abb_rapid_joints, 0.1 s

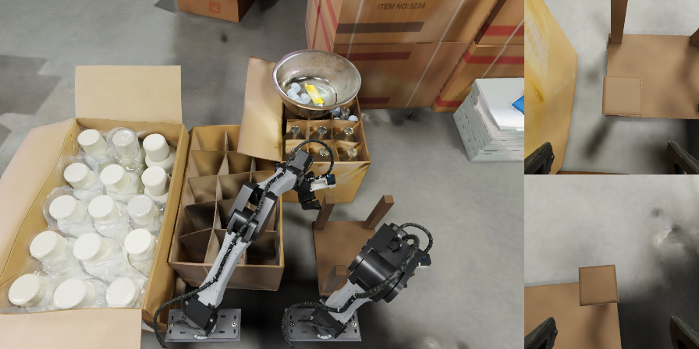R joints -44 100 30 8 30 42, 160 -445 303, -7 -64 -77, -100 8 2, 93. L joints -32 149 116 -32 31 49, 441 -206 297, 3 -62 -79, -100 -5 0, 93. Camera -108 3 1286, 55 0 -84, 0 -100 0
T_ROB_R: MoveAbsJ [-44.2,100.1,29.8,7.6,30.2,42.4], vmax, fine, tool0;
T_ROB_R: g_MoveTo 92.6;
T_ROB_L: MoveAbsJ [-32.2,149.1,115.7,-32.4,30.6,48.8], vmax, fine, tool0;
T_ROB_L: g_MoveTo 93.2;

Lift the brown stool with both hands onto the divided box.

T_ROB_R: MoveAbsJ [-44.6,98.7,30.3,10.7,27.9,37.0], vmax, fine, tool0;
T_ROB_R: g_MoveTo 93.0;
T_ROB_L: MoveAbsJ [-32.5,150.3,116.1,-32.2,32.3,49.4], vmax, fine, tool0;
